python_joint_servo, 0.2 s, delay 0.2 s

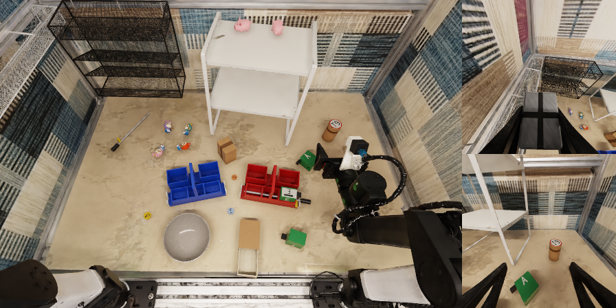R joints 0 88 13 71 -2 2, 375 -302 154, 100 3 -8, 2 -100 -3, 94. L joints 41 81 107 -43 31 9, 350 487 483, 95 14 -27, 15 -99 1, 42. Camera -2 0 744, 52 1 -86, 0 -100 -1
right.servo_j([-0.005, 1.535, 0.231, 1.238, -0.037, 0.031])
right.gripper.move(0.094)
left.servo_j([0.710, 1.409, 1.867, -0.758, 0.546, 0.149])
left.gripper.move(0.042)

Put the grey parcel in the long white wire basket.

left.servo_j([0.850, 1.534, 1.954, -0.766, 0.693, 0.214])
left.gripper.move(0.031)
